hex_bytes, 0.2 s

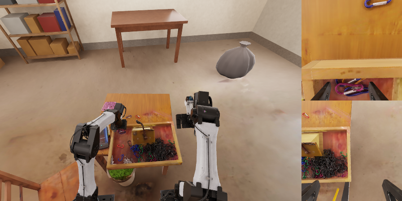R 188 574 400, -3 88 48, 100 1 4, 95. L -222 845 542, -2 97 25, 100 1 3, 58. Camera 876, 0 72 70, 100 0 0

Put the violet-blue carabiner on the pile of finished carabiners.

8008008008008008000008027FE7E1802805808641
